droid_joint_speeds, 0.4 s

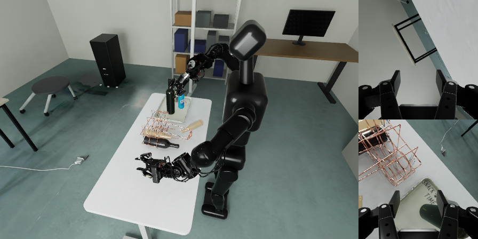R joints 97 -45 -6 97 93 -44 6, 469 -166 276, 55 25 -80, 72 -63 29, 62. L joints -52 47 16 -72 5 21 -34, 506 379 140, 95 -10 -30, -22 47 -86, 57. Camera 101 954 1020, 21 -74 -64, -96 -27 0

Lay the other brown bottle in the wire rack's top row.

[-0.01, 0.56, -0.41, 0.03, 0.69, 0.00, 0.41, 0.31, 0.08, 0.01, -0.12, 0.00, 0.08, -0.01, 0.05, 0.35]
